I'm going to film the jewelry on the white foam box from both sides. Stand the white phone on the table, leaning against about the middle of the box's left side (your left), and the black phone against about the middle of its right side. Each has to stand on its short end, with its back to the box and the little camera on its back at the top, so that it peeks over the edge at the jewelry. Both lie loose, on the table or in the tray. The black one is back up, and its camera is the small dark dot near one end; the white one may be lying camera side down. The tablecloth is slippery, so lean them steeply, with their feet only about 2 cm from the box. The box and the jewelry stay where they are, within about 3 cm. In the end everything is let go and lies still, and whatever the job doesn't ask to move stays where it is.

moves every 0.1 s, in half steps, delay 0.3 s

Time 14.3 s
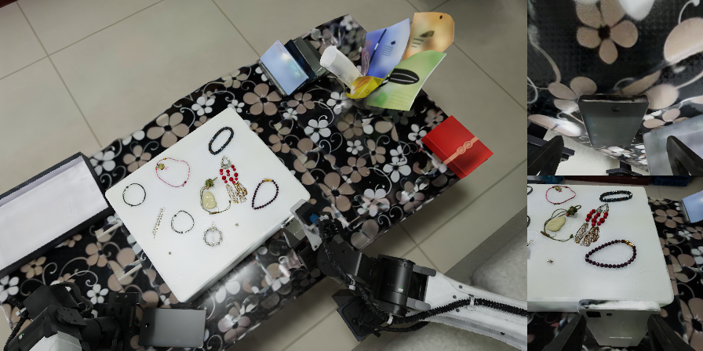C570 R517678285445553565576498565056 L437699231528596502500498600094

R497482505503502507490 L512498489494500494500
R497482505503502507490 L512498489494500494500
R497484505504502505490 L512496489494500494500
R497486505 L512496489494500494500
R498490503 L512496489494500494500
R500492504 L512496489496500495500
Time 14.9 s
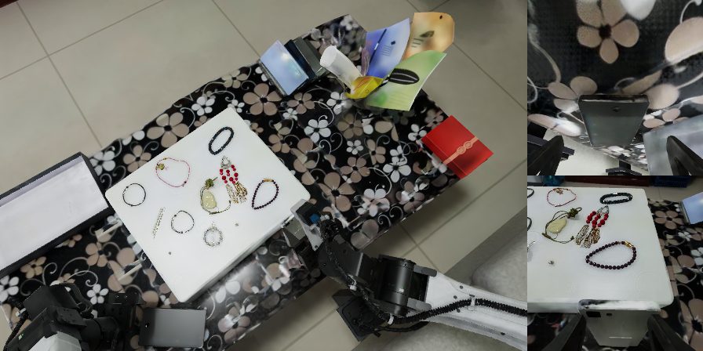C570 R517678285445552565576498565056 L437699231528596502500498600094

R500492504 L512498489496500495500
R500492504 L511498490496500495500
R500492504 L510498492
R500492504 L510498492
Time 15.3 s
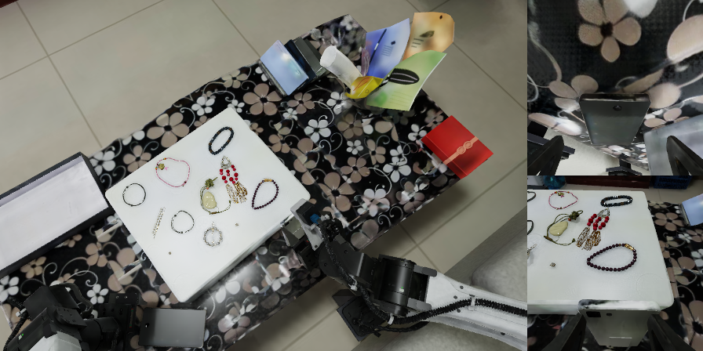C570 R517677285444551566576499565056 L438699230529596502500498600094

R495494511 L510498492
R488496519502504504490 L510498492
R485502521504502505490 L508498491
R480506518506500506490 L507498493
R482516510 L506498494
R485520505 L505500496
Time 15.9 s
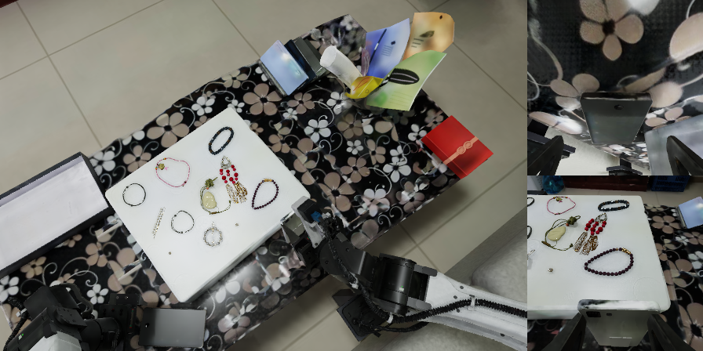C570 R517676287445549568577499564056 L438699230530596501500499600094

R490516501 L504500498
R493516500 L502500497
R492510497497496501540 L502500497
R495510497497496501540 L504500498
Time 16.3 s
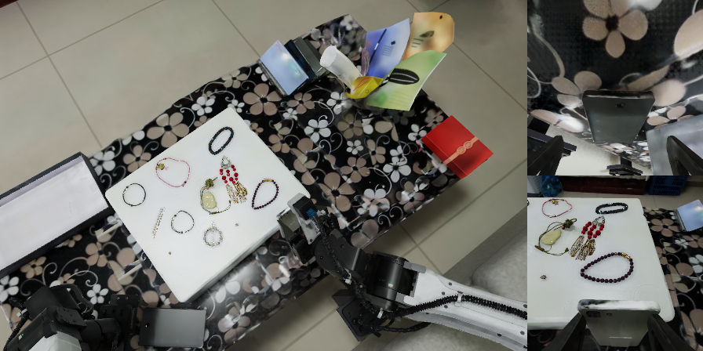C570 R515678289445547569578498563056 L438699230530595501500500600094

R496512495497496498532 L504500498
R497518493496496495500 L502500497
R500522493494496494500 L504500498
R500522493494496494500 L504500498
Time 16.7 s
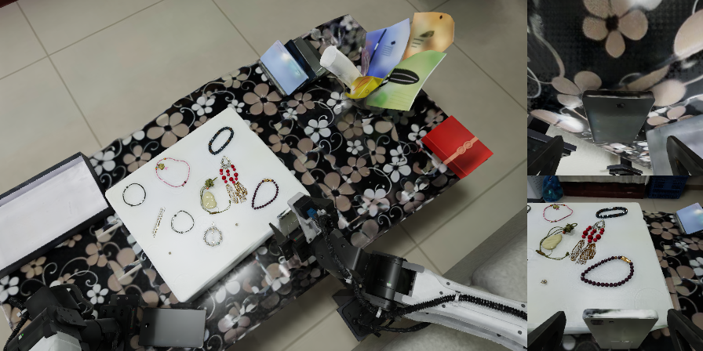C570 R514677290444544570578499563093 L438699230530595501500500600094

R501524491494496491500 L502500497
R501524491483496482500 L505514496
R503522492472496473500 L508526495
R500518493463496468500 L508538495
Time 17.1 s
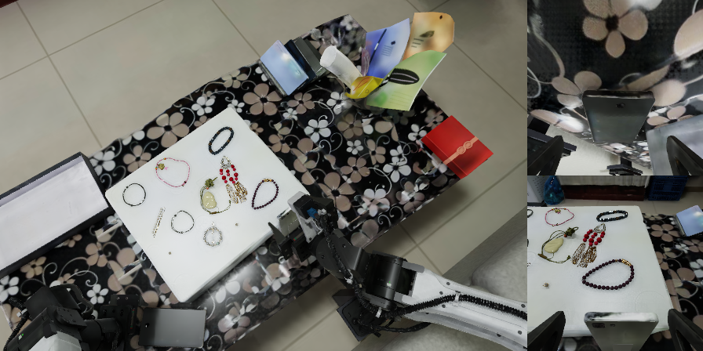C570 R514676290443543570578500563094 L438699230530595501500500600094

R502524489460496466500 L500540504503498502500
R509538482461494469500 L490534513506498506500
R515548476458494465500 L486530515507498507500
R515542476459496468500 L485526517507498507500
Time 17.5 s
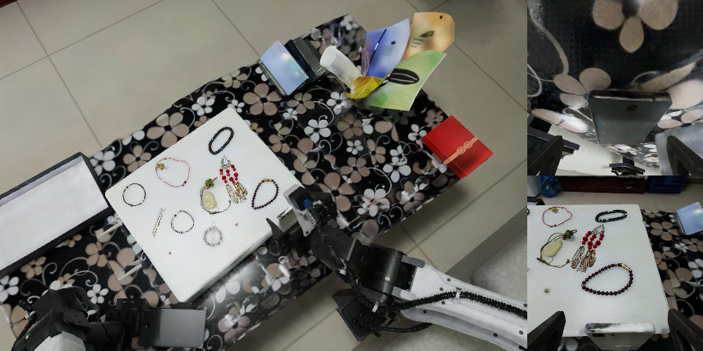C570 R513674292446550568578499562094 L441702227534594497500503600094

R512536477461496469500 L487524513507500507500
R515536476457496466500 L487524513506500506500
R517538476452496463500 L487524513506500506500
R517538476448498458500 L487522513506500506500
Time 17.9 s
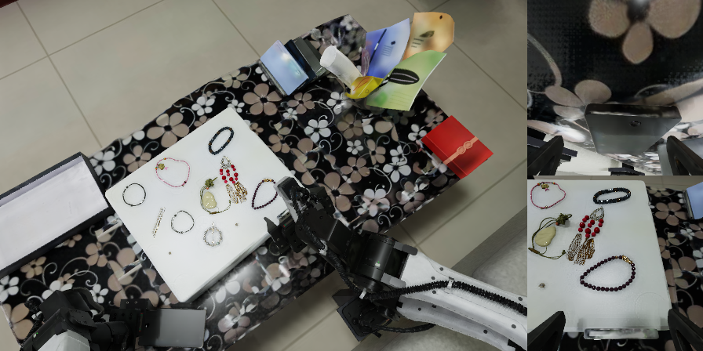C570 R512676292452564560577498563094 L441706227534594498499503600094

R521540470446498457500 L490520513506500506500
R524538465456498465500 L490516513506500506500
R529536461466498474500 L488512511506500506500
R531532461474498481500 L491510511506500506500
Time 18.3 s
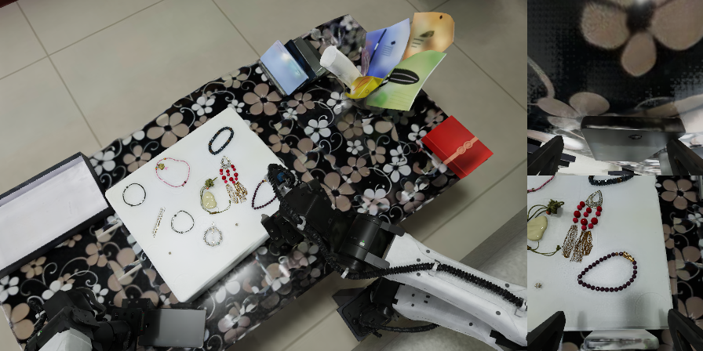C570 R510676294461578550577498563094 L441708227534594498499503600094

R527526467477498484500 L491508511506500506500
R522522471481500486500 L491506511506500506500
R521522473482500487500 L491506511506500506500
R520520475482500487500 L491506511506500506500
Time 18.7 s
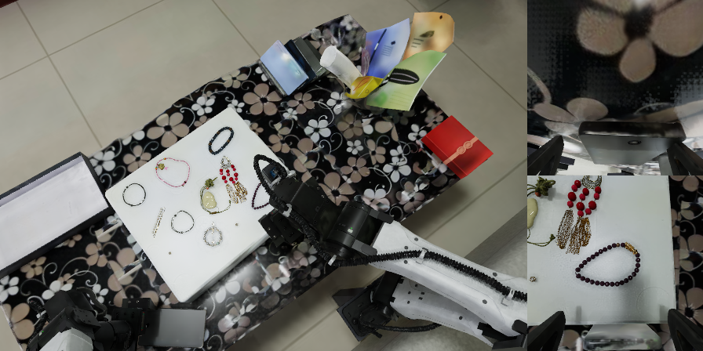C570 R511678293467584542577498564094 L441709227533594498499502600094

R520520475482500487500 L491506511506500506500
R520520475482500487500 L490504513506500506500
R520520475482500487500 L490504513506500506500
R519520477484500488500 L491504511504500505500
R518518478486500489500 L492502509
